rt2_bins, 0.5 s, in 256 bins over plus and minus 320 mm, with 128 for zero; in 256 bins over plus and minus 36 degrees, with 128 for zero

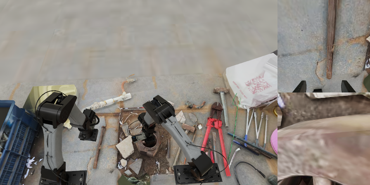R 254 -107 29, -23 9 -97, 95 23 -20, 20. L 252 245 158, -1 0 -100, -14 -99 0, 49. Camera -112 -46 1201, 55 -2 -83, -5 -100 -1

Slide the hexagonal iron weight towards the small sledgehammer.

0 129 126 127 122 118 122 232 128 128 128 128 128 128 116
